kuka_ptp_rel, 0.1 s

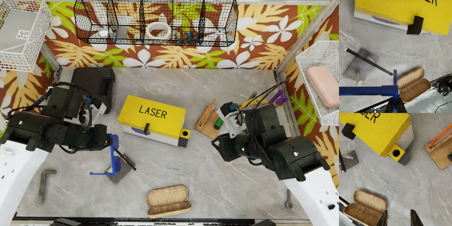R joints 21 73 78 -65 -15 5, 265 -155 254, 35 42 -84, 39 -88 -28, 28. L joints -13 82 86 -78 22 -15, 266 177 248, 18 -43 -88, -7 -90 43, 4. Camera 66 -2 834, 46 -1 -89, 1 -100 1

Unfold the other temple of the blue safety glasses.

R: PTP_REL {A1 -1.26, A2 -0.98, A3 -1.89, A4 2.06, A5 1.59, A6 -1.44}
R: GRIP(28.1)
L: PTP_REL {A1 -0.38, A2 0.00, A3 -0.06, A4 -0.42, A5 -0.98, A6 2.57}
L: GRIP(0.0)
